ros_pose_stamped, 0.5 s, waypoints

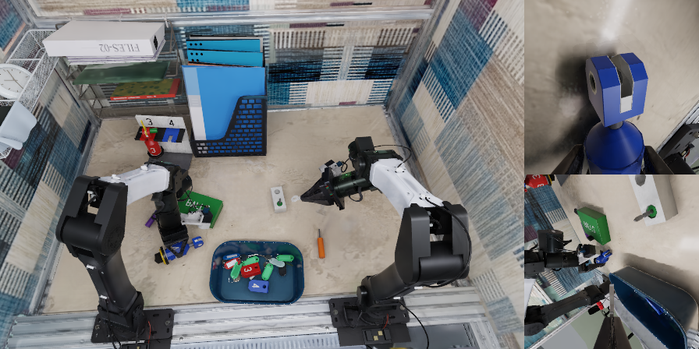R 265 -159 159, 4 85 -53, -38 -48 -79, 3. L 193 209 30, -47 -2 -88, -80 -42 44, 51. Camera -148 -19 889, 56 -3 -83, -6 -100 0
right_pose: {position: {x: 0.2652, y: -0.1592, z: 0.1588}, orientation: {x: -0.856, y: 0.179, z: 0.077, w: 0.479}}
right_gripper: {position: 0.0032}
left_pose: {position: {x: 0.1932, y: 0.2089, z: 0.0298}, orientation: {x: 0.818, y: -0.522, z: -0.198, w: 0.141}}
left_gripper: {position: 0.0510}

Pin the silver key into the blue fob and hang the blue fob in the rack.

right_pose: {position: {x: 0.2652, y: -0.1592, z: 0.1589}, orientation: {x: -0.856, y: 0.179, z: 0.077, w: 0.479}}
right_gripper: {position: 0.0000}
left_pose: {position: {x: 0.1927, y: 0.2083, z: 0.0298}, orientation: {x: 0.817, y: -0.522, z: -0.198, w: 0.142}}
left_gripper: {position: 0.0000}
